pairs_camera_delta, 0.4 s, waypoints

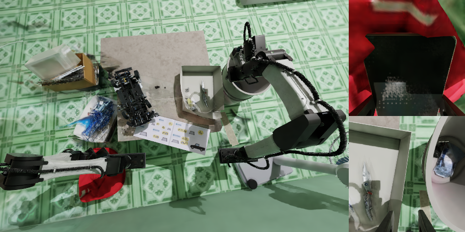R 289 -201 654, -11 -6 99, 98 -15 10, 30. L -532 291 861, -7 35 94, -69 -69 21, 76. Camera 962, 1 -20 -98

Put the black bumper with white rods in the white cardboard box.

R: position x=+62 y=-33 z=+6 rotation rx=+3.3 ry=-2.8 rz=-1.2 grip=+6 | L: position x=-2 y=+2 z=+6 rotation rx=-0.2 ry=+0.5 rz=+0.9 grip=-42
